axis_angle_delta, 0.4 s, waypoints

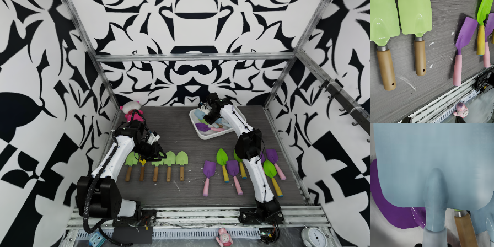R 537 -100 92, 33 12 -94, 66 -74 14, 20. L 236 177 172, -1 -64 -77, 0 -77 64, 37. Camera -120 64 884, 63 -1 -78, -1 -100 0

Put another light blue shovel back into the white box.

right position: 0.1 0.0 3.3; rotation: 0.23 -0.97 -0.03 3.7; gripper: 0.0
left position: 0.1 0.0 -0.1; rotation: 0.90 -0.42 -0.09 0.2; gripper: 3.8
